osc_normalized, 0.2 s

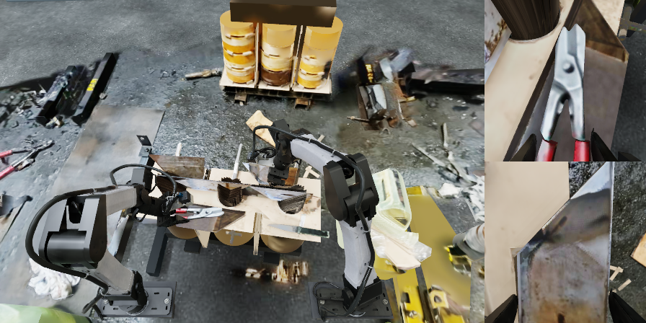R 419 -107 27, 12 22 -97, 98 -18 8, 83. L 268 202 19, 11 -66 -74, -99 -16 0, 48. Camera -100 -19 889, 56 3 -83, 1 -100 -3

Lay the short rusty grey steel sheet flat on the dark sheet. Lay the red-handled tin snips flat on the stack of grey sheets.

[0.004, -0.001, 0.007, -0.001, 0.003, 0.001, -1.00, -0.003, -0.003, -0.003, -0.002, -0.007, -0.001, -0.41]
